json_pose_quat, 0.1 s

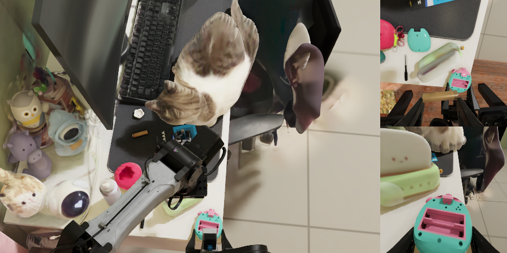R 158 -51 13, 95 -11 -30, -12 -99 0, 69. L 236 0 162, 13 -3 -99, -11 -99 2, 44. Camera -115 27 1219, 43 -5 -90, -11 -99 0
{"right": {"position": [0.158, -0.051, 0.013], "rotation": [0.034, 0.806, -0.048, 0.589], "gripper": 0.069}, "left": {"position": [0.236, 0.000, 0.162], "rotation": [0.012, 0.996, -0.056, 0.064], "gripper": 0.044}}

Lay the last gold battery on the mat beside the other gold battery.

{"right": {"gripper": 0.063}, "left": {"position": [0.274, 0.024, 0.153], "rotation": [0.005, 0.992, 0.006, 0.125], "gripper": 0.041}}
